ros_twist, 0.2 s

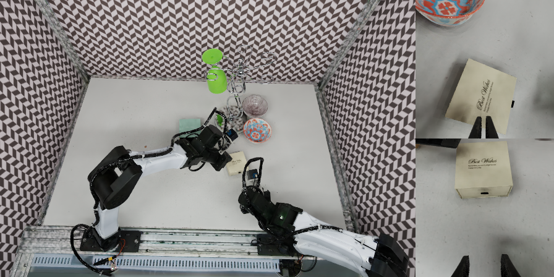R 173 -174 59, 66 18 -73, 23 -97 -3, 30. L 294 -105 76, 20 -67 -72, -80 -53 28, 6. Camera -108 -13 962, 48 -1 -88, 2 -100 2

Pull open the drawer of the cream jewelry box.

right_twist: {linear: {x: 0.039, y: 0.011, z: -0.026}, angular: {x: 0.01, y: -0.02, z: 0.00}}
right_gripper: {position: 0.030}
left_twist: {linear: {x: 0.025, y: -0.012, z: -0.040}, angular: {x: 0.03, y: -0.01, z: 0.01}}
left_gripper: {position: 0.006}
